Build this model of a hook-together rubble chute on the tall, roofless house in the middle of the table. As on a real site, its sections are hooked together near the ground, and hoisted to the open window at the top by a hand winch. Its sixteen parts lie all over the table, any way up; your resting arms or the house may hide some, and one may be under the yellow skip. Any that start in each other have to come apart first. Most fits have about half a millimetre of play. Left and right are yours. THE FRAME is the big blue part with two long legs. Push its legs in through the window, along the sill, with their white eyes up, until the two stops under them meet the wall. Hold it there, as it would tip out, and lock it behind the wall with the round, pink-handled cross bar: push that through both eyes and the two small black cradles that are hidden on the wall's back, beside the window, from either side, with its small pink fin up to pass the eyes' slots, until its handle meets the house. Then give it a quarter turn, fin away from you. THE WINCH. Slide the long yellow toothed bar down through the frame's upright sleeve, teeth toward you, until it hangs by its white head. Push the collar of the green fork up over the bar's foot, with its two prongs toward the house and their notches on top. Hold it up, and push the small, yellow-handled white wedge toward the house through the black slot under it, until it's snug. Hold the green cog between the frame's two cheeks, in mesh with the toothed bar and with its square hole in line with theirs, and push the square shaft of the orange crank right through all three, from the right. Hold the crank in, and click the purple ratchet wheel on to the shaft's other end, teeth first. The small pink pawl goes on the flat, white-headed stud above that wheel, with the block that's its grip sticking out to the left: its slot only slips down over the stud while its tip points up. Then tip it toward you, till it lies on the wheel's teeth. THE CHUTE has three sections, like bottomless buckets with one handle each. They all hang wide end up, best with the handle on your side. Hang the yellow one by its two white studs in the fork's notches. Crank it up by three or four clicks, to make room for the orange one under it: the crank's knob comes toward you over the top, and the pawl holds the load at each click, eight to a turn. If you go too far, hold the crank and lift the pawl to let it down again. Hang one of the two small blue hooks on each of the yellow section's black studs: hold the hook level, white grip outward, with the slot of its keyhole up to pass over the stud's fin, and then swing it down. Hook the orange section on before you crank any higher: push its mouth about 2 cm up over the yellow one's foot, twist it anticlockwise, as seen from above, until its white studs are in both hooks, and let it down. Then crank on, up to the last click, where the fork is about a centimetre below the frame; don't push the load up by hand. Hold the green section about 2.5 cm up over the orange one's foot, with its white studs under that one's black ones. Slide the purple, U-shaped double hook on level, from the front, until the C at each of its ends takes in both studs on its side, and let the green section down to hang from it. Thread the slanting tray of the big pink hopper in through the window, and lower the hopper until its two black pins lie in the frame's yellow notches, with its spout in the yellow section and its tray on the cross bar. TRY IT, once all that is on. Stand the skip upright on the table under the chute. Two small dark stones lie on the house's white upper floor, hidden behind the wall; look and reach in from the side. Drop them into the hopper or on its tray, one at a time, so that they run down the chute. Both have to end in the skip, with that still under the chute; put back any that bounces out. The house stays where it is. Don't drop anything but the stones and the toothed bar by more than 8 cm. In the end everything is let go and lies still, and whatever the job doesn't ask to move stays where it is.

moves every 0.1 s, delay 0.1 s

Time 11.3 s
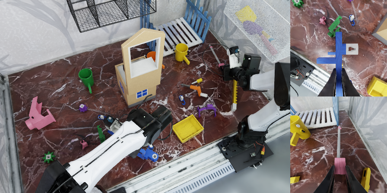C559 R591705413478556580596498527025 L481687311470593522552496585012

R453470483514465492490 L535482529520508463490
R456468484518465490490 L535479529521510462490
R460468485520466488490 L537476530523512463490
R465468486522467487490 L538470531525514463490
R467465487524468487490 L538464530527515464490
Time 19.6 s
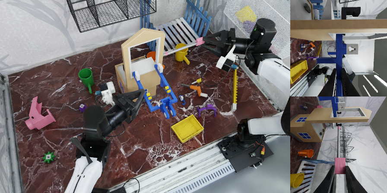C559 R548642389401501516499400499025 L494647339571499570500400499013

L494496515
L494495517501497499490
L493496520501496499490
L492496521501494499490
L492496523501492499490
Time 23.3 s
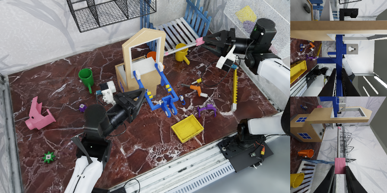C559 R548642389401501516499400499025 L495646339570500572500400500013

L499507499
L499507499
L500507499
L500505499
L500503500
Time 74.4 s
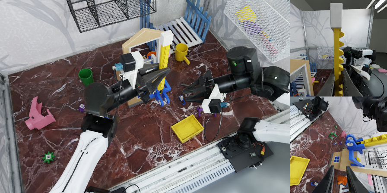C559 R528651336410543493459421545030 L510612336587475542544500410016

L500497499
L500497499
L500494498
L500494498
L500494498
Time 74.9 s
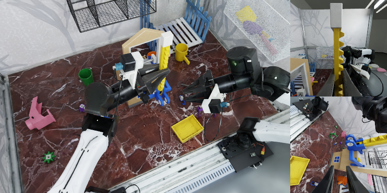C559 R528651336410543493459421545030 L510613336588475541542499409016

L500495499
L500497500
L500497500
L500498500
L500498500
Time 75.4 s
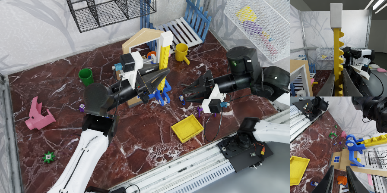C559 R528651336410543493459421545030 L510612336588474540542501409016

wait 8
L500500500
L499502500501499500490
L499505500
L500508500
L500512500
L500514501
L499514502
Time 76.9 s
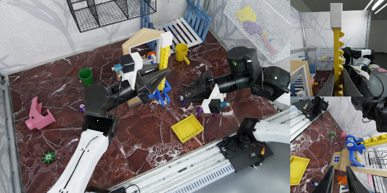C559 R528651336410543493459421545030 L510612335588473540542501409016

L499517504498498501490
L500519504497498501490
L500521505496499502490
L500521505496498502490
L500521506496499502490
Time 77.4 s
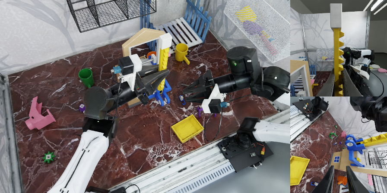C559 R528651336410543493459421545030 L510612335587471539542503409016

L501521505496499502490
L501521505495499502490
L501521505495499502490
L501521506495499502490
L501521506495499503490
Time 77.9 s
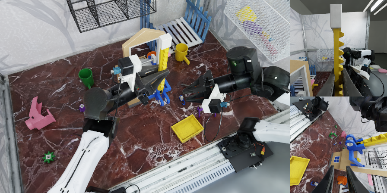C559 R528651336410543493459421545030 L510612335587470540542503409016

L502520505495500503490
L502520505494500503490
L502520505494500503490
L502520505494500504490
L502521505494500504490
L502521505494500504490
L500500500500500500490
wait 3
L500501500500500500515
L500501500500500500515
L500501500500500500513
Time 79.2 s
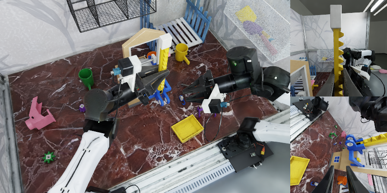C559 R528651336410543493459421545030 L510612335587469540543503410023

hold
L500498499
L500498499
L500498499
L500498499
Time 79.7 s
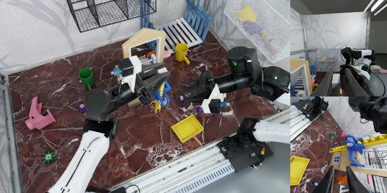C559 R528651336410543493459421545030 L510613335587470540543503410029

L500498499
hold
hold
hold
hold
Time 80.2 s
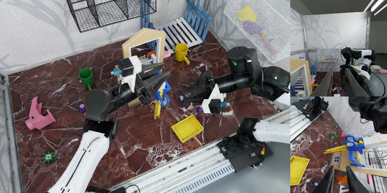C559 R528651336410543493459421545030 L510613335587470540543503410029

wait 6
R500505509493509498507 L487507495497501500500
R500510517485518496507 L474515489494502500500
R501518526478526493500 L455510502487490499500
R502525531474531491500 L445500515481479498500
R504531533471534490500 L443493524478472499500
R506535534470535489500 L441495530475468500500
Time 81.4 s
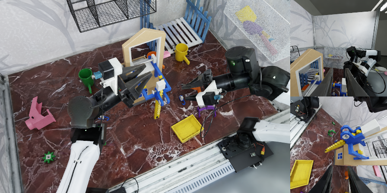C559 R528652340411546500465431563036 L497614335581472551552498415029

R507535534471536490500 L444516536472468506540
R508535532471536491500 L446538539470468511540
R510535531471537491500 L450557537467471517529
R511534530471537491500 L452566532467473521509
R513533530472537492500 L457572523467479527505
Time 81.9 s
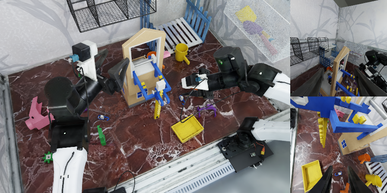C559 R529664352422560516492465593036 L475613347552495585584486448074

R514532529472537492500 L462576514468484531500
R515528528472537493500 L468577505469492533500
R515525526473537494500 L472576499470497534500
R515522526474537495500 L475572492470502534500
R515521525475537495500 L479568488471506534500
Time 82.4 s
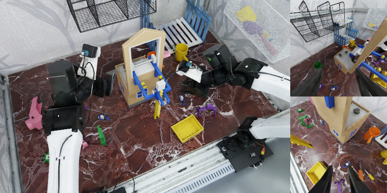C559 R532675362436574522531498595036 L463637353530542586594505465076

R516521524474537496500 L481562482472510533500
R517520523474537496500 L483559479472513532500
R518519522474537497500 L484555475471516531500
R518518521475537497500 L486552473471517530500
R518518520475537497500 L488548470470519528500
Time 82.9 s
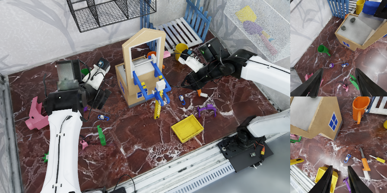C559 R537682372449583521568524570036 L455659350513576563583527451076

R519518519475537497500 L488546468470520526500
R520518519475537497500 L487542466469520525500
R521518517475537498500 L487540465469521524500
R522518515475537498500 L493536461468521522500
R521518514474537499500 L498534458467520521500
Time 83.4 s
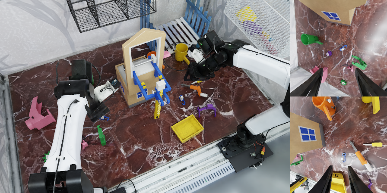C559 R543688381459590516590536524036 L451676341495595531558528424076

R521518513474537499500 L503530456467519519500
R522518512474537499500 L504529455467518518500
R522518510475536499500 L505525461472514514500
R523518509475536499500 L505523465476511511500
R523518508474537498500 L502516472482506507500
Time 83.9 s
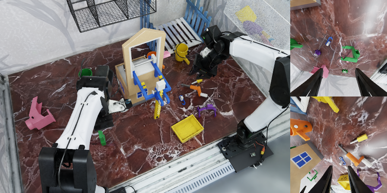C559 R551695390464593508589537471036 L454686331478598505533512406076

R524518508474537498500 L500511477486503504500
R524518506474537498500 L498507481489501502500
R525518505474537498500 L499506482490500501500
R524518503474536498500 L500506482490500501500
R524518503474535498500 L500506482490500501500
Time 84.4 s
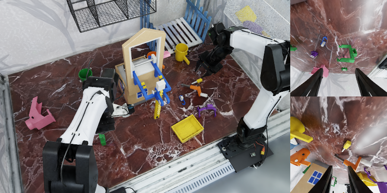C559 R558700396465594500568525431036 L454688329474597501529508405076

R521517502479528497500 L500506484492500500500
R519515501482521497500 L500503489494500500500
R513511496487512497500 L500501494497500500500
R508507492490507498500 L501500498
R505505488492503498500
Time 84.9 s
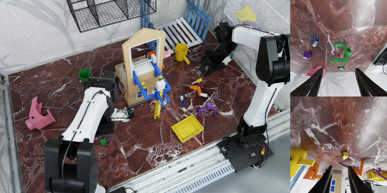C559 R566705402464593495540510409036 L454690325473596492529500404076

R504505488493502498500
R504505488493501497500
R504505488493501497500
R504505489494501497500
R504504493496501498500
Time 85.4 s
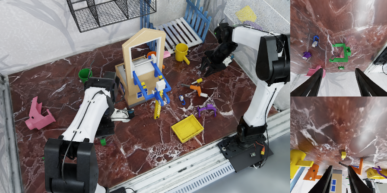C559 R566705401464593492538507408036 L454690325473596492529500404076

R503503496498500498500
R503503497
R502503498
R502502499
R501502499
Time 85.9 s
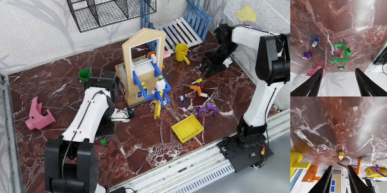C559 R566705399465593490538504407036 L454690325473596492529500404076

R501502499
R500502499
hold
hold
hold
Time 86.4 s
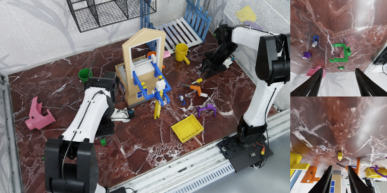C559 R566706399466593489538503407036 L454690325473596492529500404076

hold
R499503503500501499500 L500503504502499499500
R499507504500502498500 L500506507503499498500
R496512504 L497512506503499498500
R493515505501502500500 L494517503502500499500
R491517502 L493520500
R490517502 L493520501
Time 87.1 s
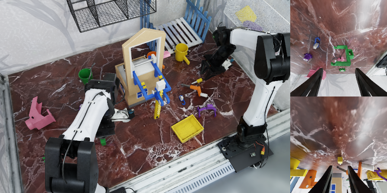C559 R566710399467594488536501407036 L454693326474596495529502404076

R490515501 L493518501501500499500
R491513502 L494516500500500499500
R493508501501500500500 L495511499499499500500
R496504501 L497506497
R497500502 L497504497
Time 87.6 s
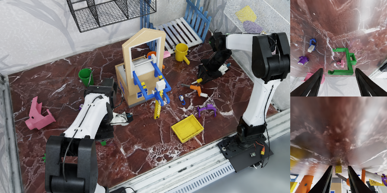C559 R564716397467594488536500407036 L452699325474596495529503404076

R497499501 L497503497
R497499501500499501494 L497502497498499500494
R497498501500499501494 L497502498498499500494
R497498502501499501490 L497502498499499500490
R498497502501500500493 L497502499499499500494
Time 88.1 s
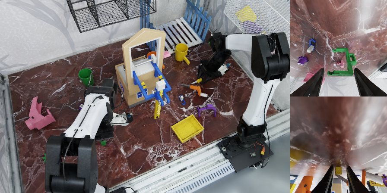C559 R564716397467594487536500407029 L452699325474596494529502404070

R498497502501500500472 L498501499499499500460
R498497502501500500475 L498501499499499500460
R498497502501500501488 L499501499499500500460
R499497503501500500489 L499501499499500500460
R499497503501500500489 L499501499499500500460
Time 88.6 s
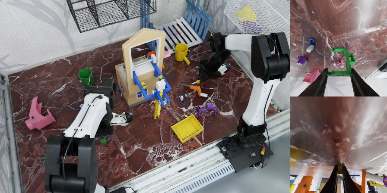C559 R564716397467594487537500407012 L452699325474596494529502404052

R499497503501500500489
R501490498499500500490 L499493496498500500490
R502483493497500500490 L499484492496500500490
R501476496499500500490 L500477496498500500490
R501472500501500500490 L501471503501501500490
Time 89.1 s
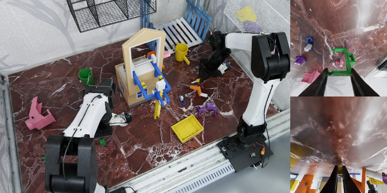C559 R564714398467594487537499407012 L451698324474596492530500405052

R500476501 L502477504
R501483500 L501484501
R501490497 L501490498
R501493496 L501491498
R501493498 L502491500
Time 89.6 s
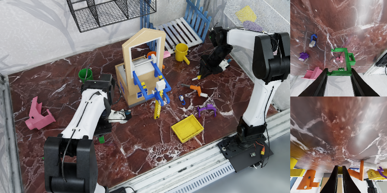C559 R564709398467594487537500407012 L451694325474596491530500405052

R501494498 L502491501
R501494499 L502492501
R501496500 L502493501
R500498499 L501495501
R500501499 L501497501
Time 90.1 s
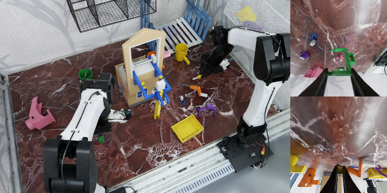C559 R564708398467594488537501407012 L451692324474596492530500405052

R500501500
hold
hold
R495491504508495500490 L503496512509500494490
R490481508517490499490 L505491523518501489490
R482467509526484500490 L505483534529500483490
